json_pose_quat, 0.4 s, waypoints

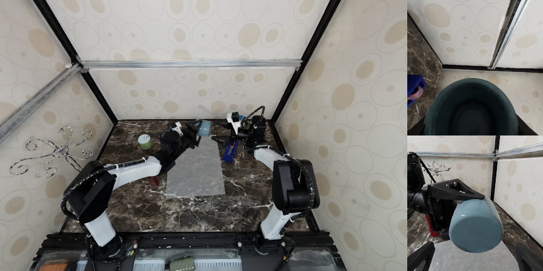R 415 -125 268, 23 97 -1, 97 -23 -2, 95. L 433 -49 263, 79 -62 -2, 2 -1 100, 74. Camera -58 -57 797, 64 -1 -77, -1 -100 1
{"right": {"position": [0.415, -0.125, 0.268], "rotation": [0.441, -0.561, -0.434, -0.550], "gripper": 0.095}, "left": {"position": [0.433, -0.049, 0.263], "rotation": [0.631, 0.641, 0.315, 0.303], "gripper": 0.074}}

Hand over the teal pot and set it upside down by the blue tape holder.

{"right": {"position": [0.423, -0.092, 0.267], "rotation": [0.439, -0.561, -0.432, -0.553]}, "left": {"rotation": [0.629, 0.643, 0.315, 0.303], "gripper": 0.063}}
